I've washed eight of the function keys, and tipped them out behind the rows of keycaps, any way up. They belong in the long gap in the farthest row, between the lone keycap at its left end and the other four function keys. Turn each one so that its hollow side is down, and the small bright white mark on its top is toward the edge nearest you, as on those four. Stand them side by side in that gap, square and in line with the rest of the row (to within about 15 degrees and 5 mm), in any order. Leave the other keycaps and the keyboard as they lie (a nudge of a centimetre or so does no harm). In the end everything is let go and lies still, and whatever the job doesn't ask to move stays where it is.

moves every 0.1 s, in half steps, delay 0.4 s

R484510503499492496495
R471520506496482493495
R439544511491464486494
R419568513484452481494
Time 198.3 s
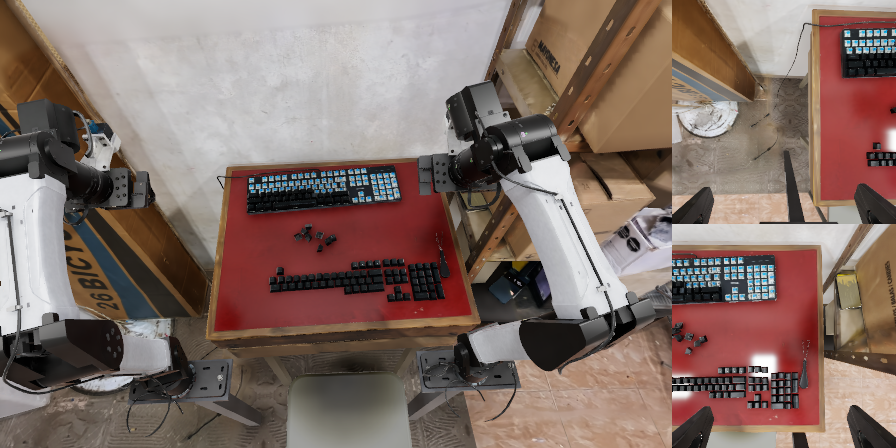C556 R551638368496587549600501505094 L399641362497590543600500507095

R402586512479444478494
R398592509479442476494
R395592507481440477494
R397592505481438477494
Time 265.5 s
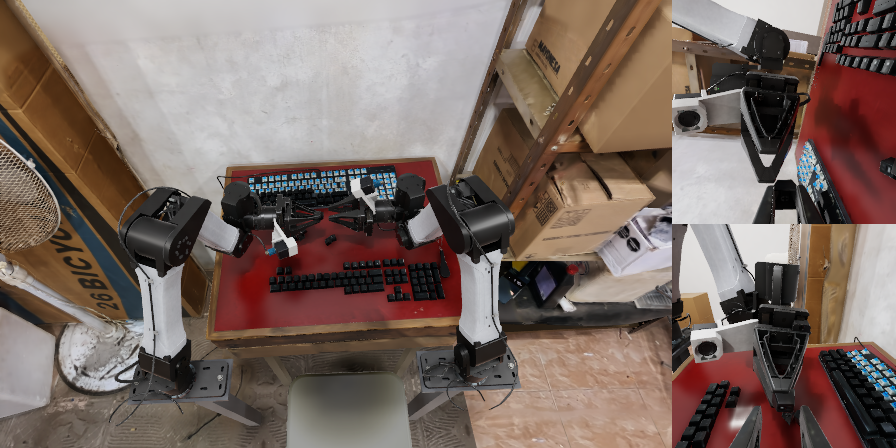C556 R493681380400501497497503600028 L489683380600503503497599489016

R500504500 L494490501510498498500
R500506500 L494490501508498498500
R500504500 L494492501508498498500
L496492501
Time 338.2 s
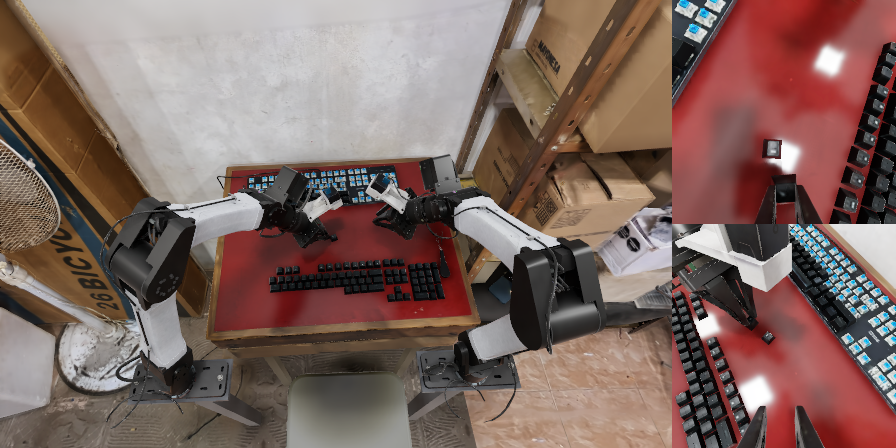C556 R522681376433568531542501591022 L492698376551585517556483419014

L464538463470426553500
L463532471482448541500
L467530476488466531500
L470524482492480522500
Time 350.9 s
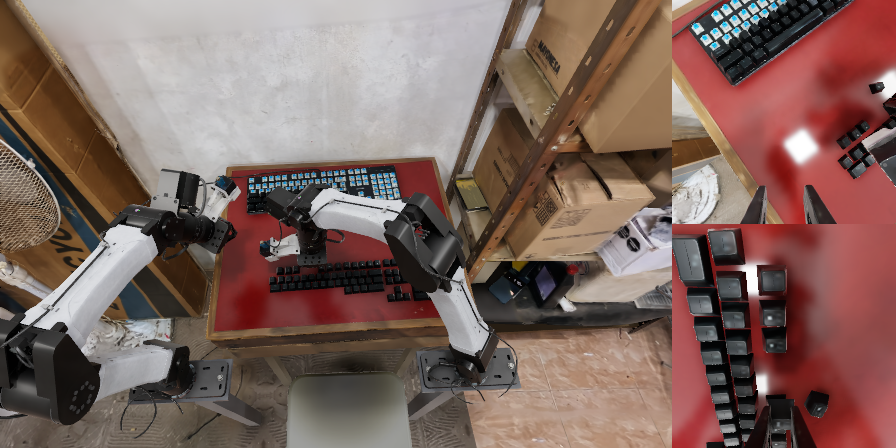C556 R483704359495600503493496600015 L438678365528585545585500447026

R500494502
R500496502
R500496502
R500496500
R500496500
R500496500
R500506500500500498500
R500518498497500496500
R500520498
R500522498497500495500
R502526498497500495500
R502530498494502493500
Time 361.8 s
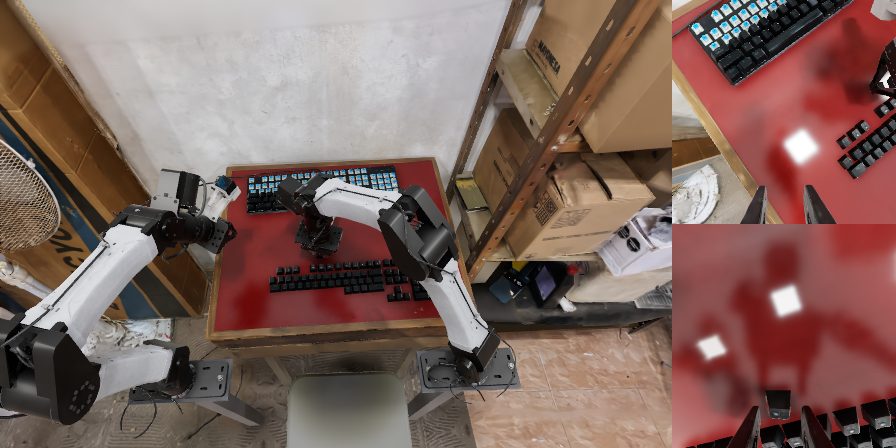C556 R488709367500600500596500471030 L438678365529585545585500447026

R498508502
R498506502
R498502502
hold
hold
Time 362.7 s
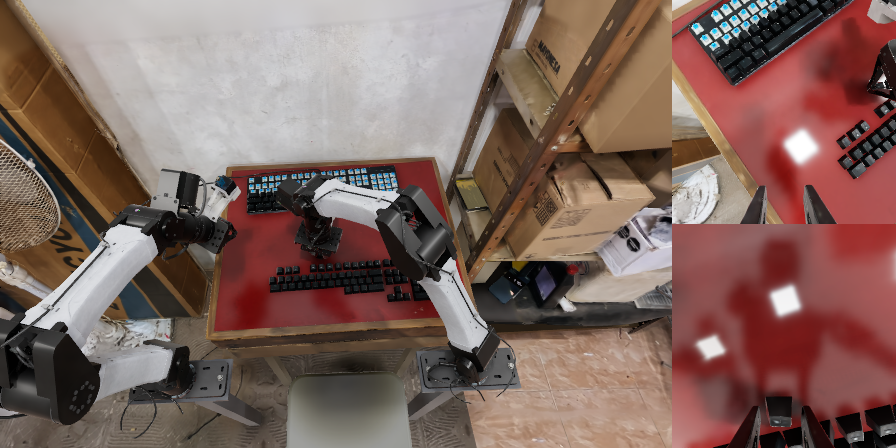C556 R488710367500600500596500471030 L438678365529585545585500447026

R500500500500500498495
R500500500500500498494
R504502497500500498494
R505502497500500498494
R505502497500500498494
R505502497500500498494
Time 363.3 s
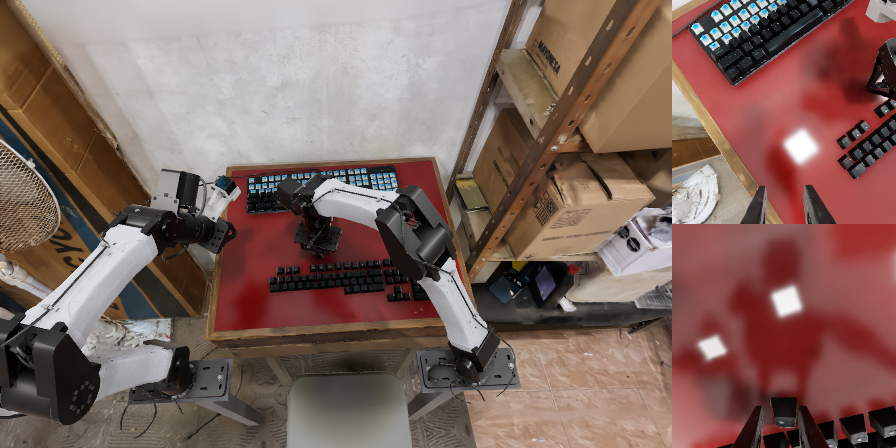C556 R487710368499600501596501471025 L438678365529585545585500447026

R505502497500500498494
R505502497500500498494
R505502497500500498495
R505502497500500498495
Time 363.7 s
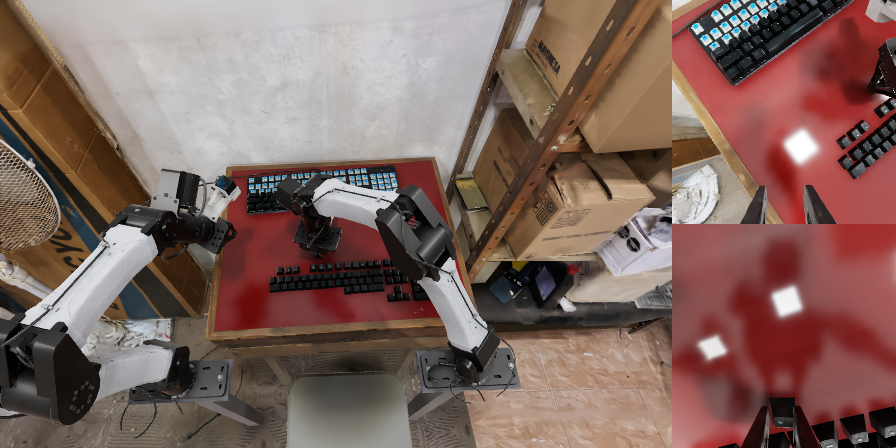C556 R487710368499600501596501471016 L438678365529585545585500447026

R505502497500500498495
R506482499502500502507
R504464499505500505500
R502452500507500507500
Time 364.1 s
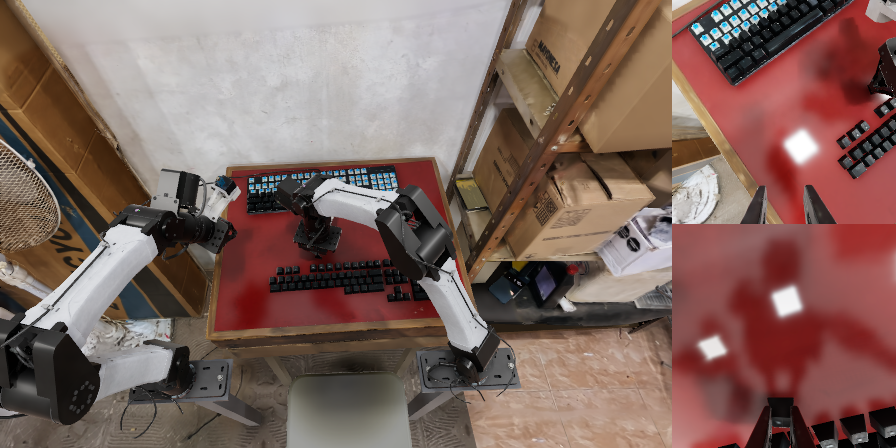C556 R487710368499600501596501471014 L438678365529585545585500447026

R496440503508500511500
R490434502510476510500
R485434499508452509500
R480440492509412504500
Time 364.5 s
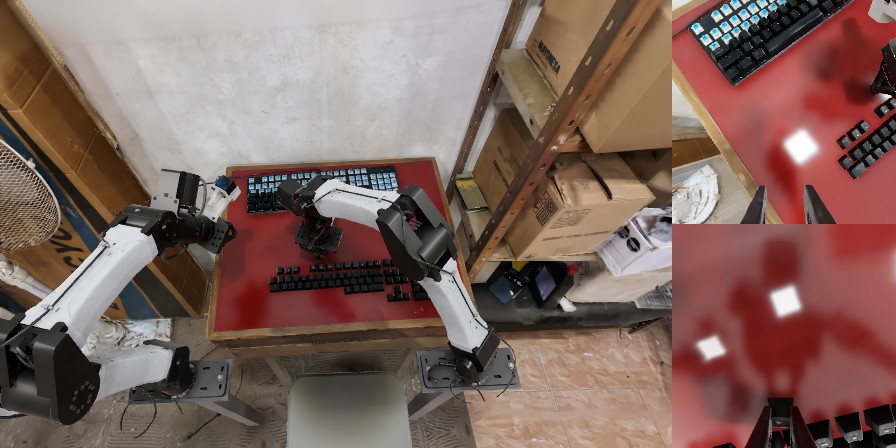C556 R489710367500600500596500471014 L438678365529585545585500447026

R471444488509382504500
R460446484511360506500
R456446483511348506500
R456450483511336506500
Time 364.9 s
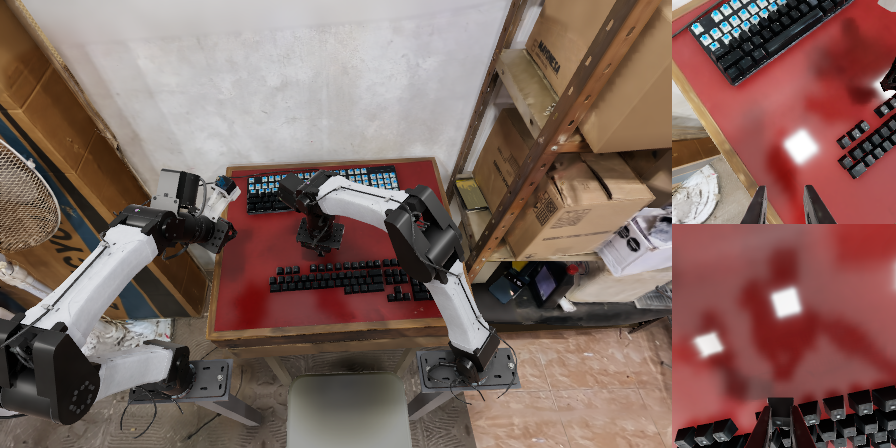C556 R489705366499600501599501486014 L438678365529585545585500447026

R456454485514328507500
R456462485514332507500
R454468485512338508500
R455476489512364510500
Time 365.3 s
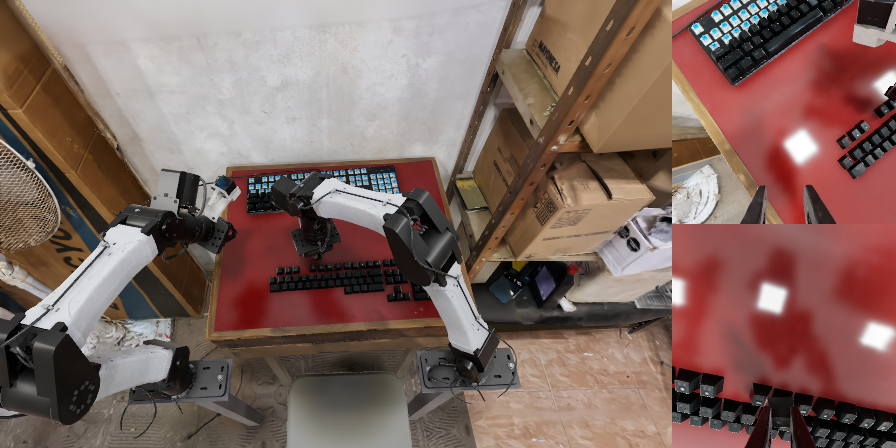C556 R486703362500600501586500552014 L438678365529585545585500447026

R455482491510388510500
R465492497508424511500
R473504497504452507500
R479506498501472506500
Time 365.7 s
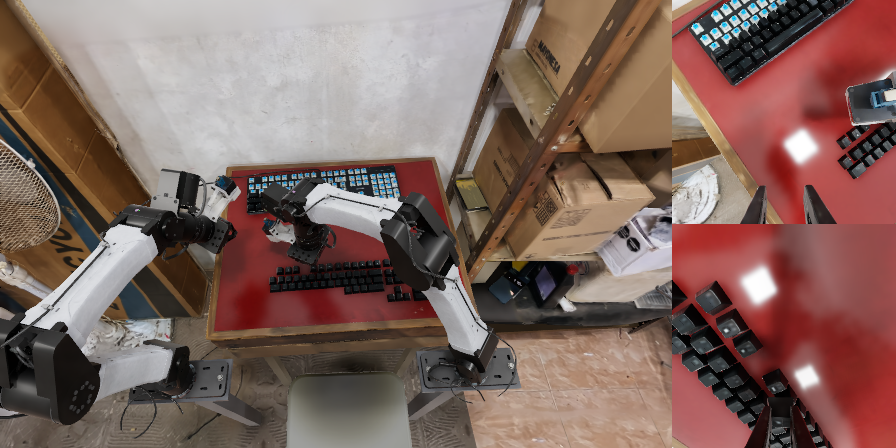C556 R482702359499600502527498596014 L438678365529585545585500447026

R480506500499484506500
R480506500499490506500
R479504498499492506500
R479502498499492506500
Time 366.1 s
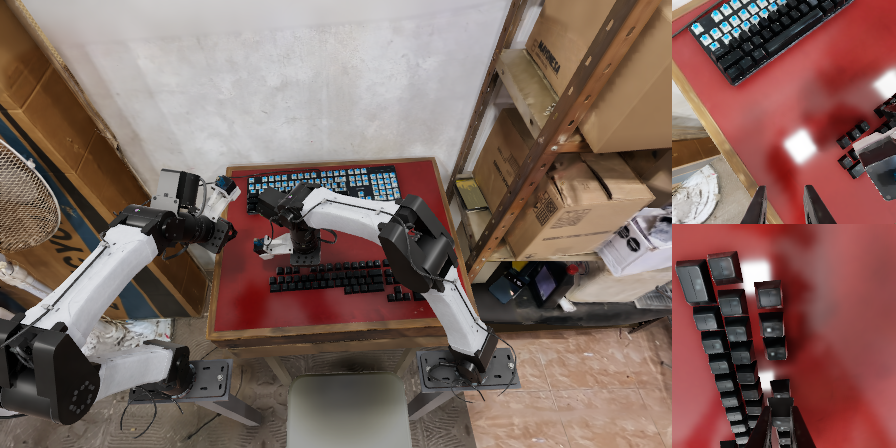C556 R481703359498600503498497600014 L438678365529585545585500447026

R479502498499494506500
R479502498499494506500
R479502498499494506500
R482498500499494506500
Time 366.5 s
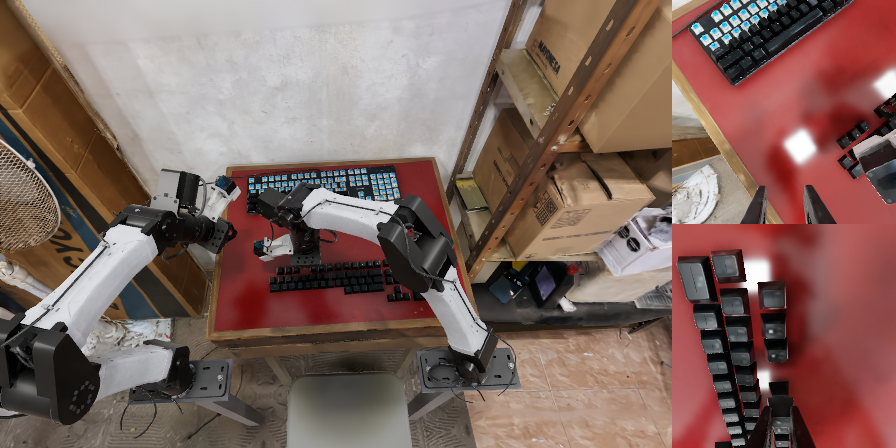C556 R481703359498600503496497600014 L438678365529585545585500447026

R484496501499496506500
R486492503499498506500
R490494500
R496496499
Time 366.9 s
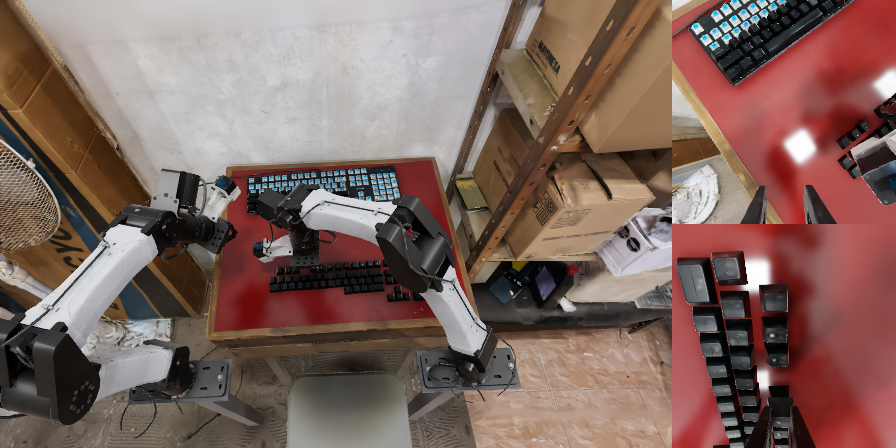C556 R480704359498600503494496600014 L438678365529585545585500447026

hold
hold
hold
hold
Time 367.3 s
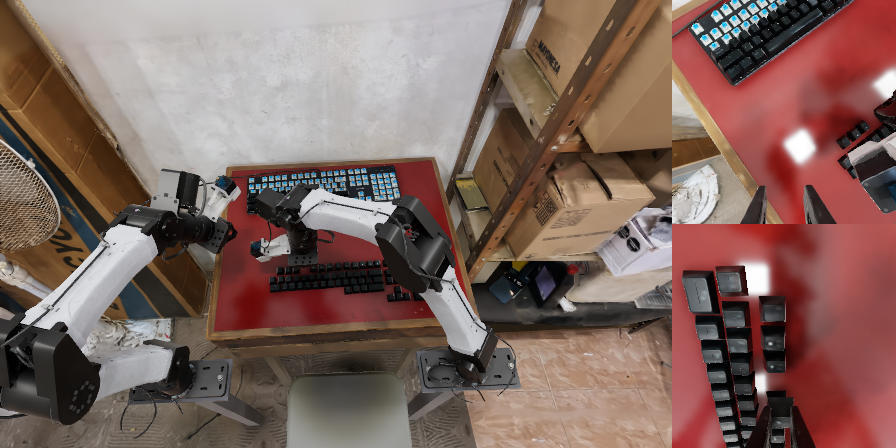C556 R478704359496600504493496600014 L438678365529585545585500447026

hold
R500510500500500498500
R500522498499500494500
R500524500
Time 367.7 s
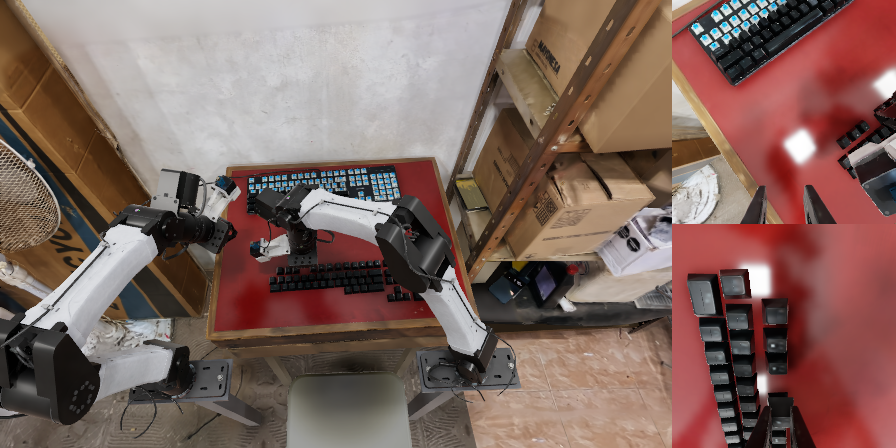C556 R478704359495600503493497600014 L438678365529585545585500447026

R498520500
R498514500499500496500
R498510500
R498514498499498496500
R501518496
R499520496
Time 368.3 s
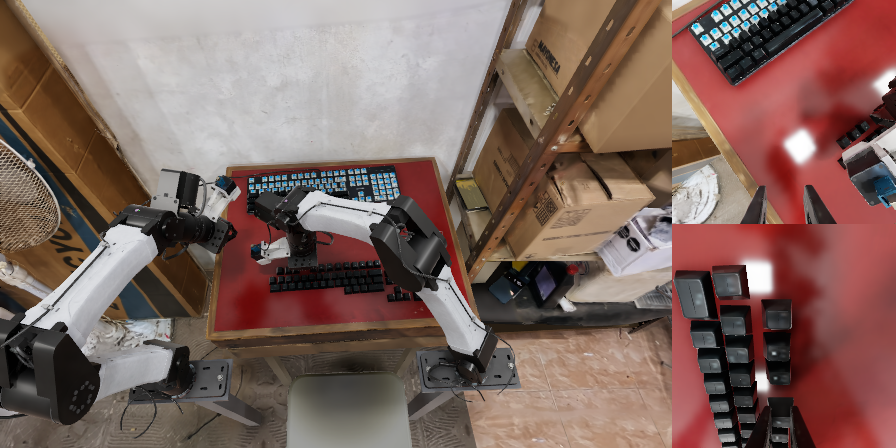C556 R478707359497600502493498600014 L438678365529585545585500447026

R499518494499498496500
R499514496
R501512496
R502510498
